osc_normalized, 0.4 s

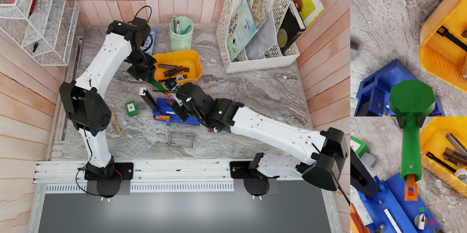R 249 18 172, 53 47 -71, 73 -68 9, 43. L 359 127 140, -8 -21 -97, 72 -69 9, 24. Camera -18 20 808, 30 1 -95, -1 -100 -1

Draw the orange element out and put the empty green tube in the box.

[-0.001, -0.003, -0.002, 0.001, 0.002, 0.002, 0.01, 0.000, 0.000, 0.000, 0.000, 0.000, 0.000, 0.73]
